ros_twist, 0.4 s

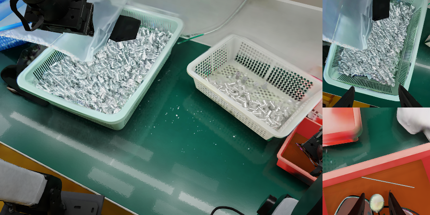R 201 -406 24, 34 -39 -86, -77 -64 -1, 32. L 310 196 275, 45 -5 -89, -9 -100 1, 62. Camera -105 -29 611, 57 6 -82, 10 -99 0

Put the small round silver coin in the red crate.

right_twist: {linear: {x: 0.000, y: 0.000, z: 0.000}, angular: {x: 0.00, y: 0.01, z: 0.00}}
right_gripper: {position: 0.032}
left_twist: {linear: {x: 0.000, y: 0.000, z: 0.000}, angular: {x: 0.00, y: 0.00, z: 0.00}}
left_gripper: {position: 0.062}
